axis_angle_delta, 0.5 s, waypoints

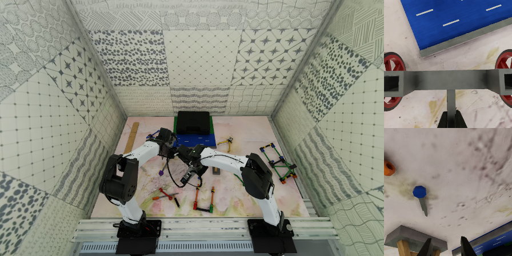R 277 24 72, 26 -8 -96, 67 74 12, 28. L 375 180 66, 34 -21 -92, -31 -94 10, 8. Camera -99 53 877, 64 0 -77, -1 -100 -1

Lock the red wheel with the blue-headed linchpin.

right position: -1.4 -1.6 -1.8; rotation: -0.81 0.58 0.11 6.2; gripper: 2.9
left position: -0.1 0.0 -0.2; rotation: -0.15 0.97 -0.18 0.4; gripper: 0.0
